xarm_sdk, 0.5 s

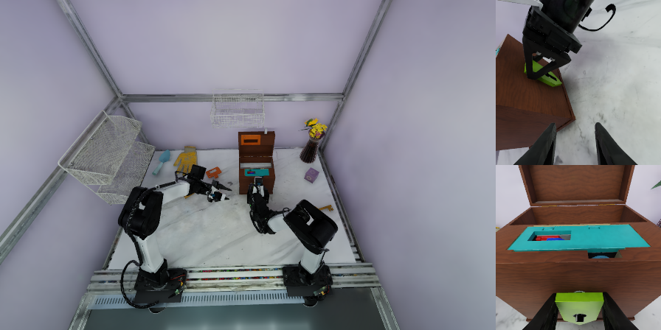R 382 -109 119, 97 -1 -24, -1 -100 -1, 44. L 347 37 104, -2 -89 -45, -76 31 -57, 39. Camera -109 -49 904, 63 -2 -78, -3 -100 0
right.set_servo_cartesian([382.5, -109.3, 119.1, -178.4, -76.0, -2.4])
right.set_gripper_position(387)
left.set_servo_cartesian([347.0, 37.4, 104.3, -128.5, -43.1, -152.9])
left.set_gripper_position(349)

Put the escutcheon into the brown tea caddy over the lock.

right.set_servo_cartesian([380.6, -109.2, 119.1, -178.0, -76.0, -2.9])
right.set_gripper_position(484)
left.set_servo_cartesian([347.0, 37.4, 104.4, -128.4, -43.2, -153.1])
left.set_gripper_position(357)
